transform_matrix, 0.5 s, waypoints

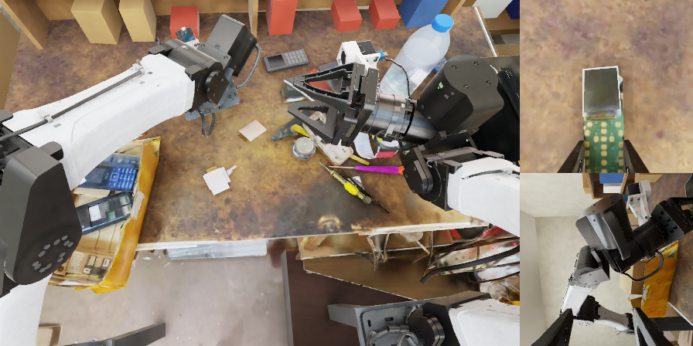R 331 -116 232, 34 94 -1, -3 0 -100, 57. L 469 26 49, 51 9 -85, 26 -96 5, 37. Camera 86 -17 590, 36 -8 -93, -11 -99 4
right matrix: 0.938 -0.027 0.345 0.331 -0.345 -0.001 0.939 -0.116 -0.025 -1.000 -0.011 0.232; gripper: 0.057
left matrix: 0.819 0.260 0.512 0.469 0.249 -0.964 0.091 0.026 0.517 0.053 -0.854 0.049; gripper: 0.037

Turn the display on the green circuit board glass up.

right matrix: 0.938 -0.020 0.347 0.332 -0.347 -0.006 0.938 -0.117 -0.017 -1.000 -0.012 0.234; gripper: 0.058
left matrix: 0.831 0.268 0.488 0.465 0.226 -0.963 0.143 0.034 0.509 -0.009 -0.861 0.030; gripper: 0.034
